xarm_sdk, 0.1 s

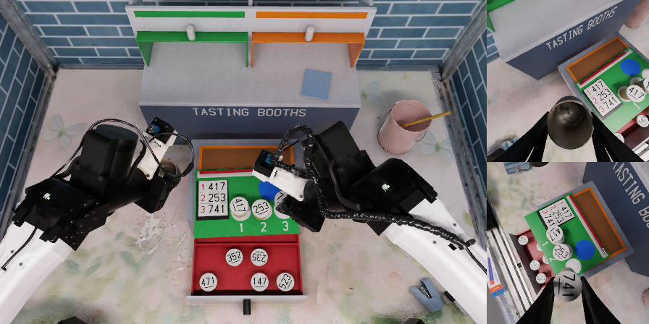R 249 -74 227, 24 46 -86, 90 -43 2, 36. L 300 154 231, 56 -31 -77, -53 -85 -4, 55. Camera 2 -4 867, 45 1 -89, 1 -100 -1
right.set_servo_cartesian([249.3, -74.1, 226.7, 178.6, -31.1, 65.1])
right.set_gripper_position(327)
left.set_servo_cartesian([299.9, 154.5, 230.7, -176.7, -39.9, -33.9])
left.set_gripper_position(499)

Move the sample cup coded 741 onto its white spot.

right.set_servo_cartesian([257.4, -77.1, 211.8, 179.5, -29.8, 64.3])
right.set_gripper_position(277)
left.set_gripper_position(448)
